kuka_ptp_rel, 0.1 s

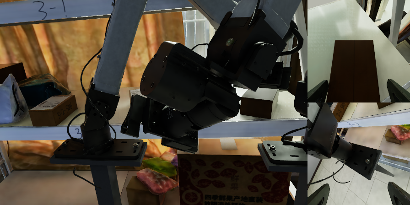R joints 120 88 36 -5 48 88, -46 103 88, 46 69 -56, 44 -72 -53, 92. L joints -67 115 72 -8 -29 -32, 264 -190 78, 66 -32 -68, -42 -91 2, 91. Camera -416 8 296, 92 18 -35, 17 -98 -8

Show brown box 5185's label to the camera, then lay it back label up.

R: GRIP(92.2)
L: PTP_REL {A1 -0.03, A2 0.25, A3 0.04, A4 0.16, A5 -0.16, A6 -0.13}
L: GRIP(91.8)
